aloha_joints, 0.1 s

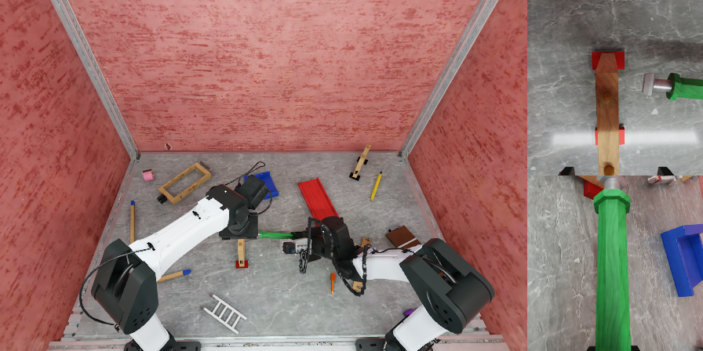R joints 32 94 31 29 -13 -64, 317 -63 64, 56 62 -55, 73 -4 68, 19. L joints -39 96 81 -62 -8 -38, 292 102 147, 25 -3 -97, 0 -100 3, 46. Camera -101 51 885, 63 -2 -77, -1 -100 1
[-0.675, 1.675, 1.410, -1.075, -0.138, -0.662, 0.49, 0.555, 1.636, 0.537, 0.503, -0.233, -1.119, 0.20]

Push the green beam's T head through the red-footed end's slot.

[-0.678, 1.681, 1.388, -1.071, -0.168, -0.676, 0.48, 0.552, 1.660, 0.498, 0.610, -0.312, -1.151, 0.00]
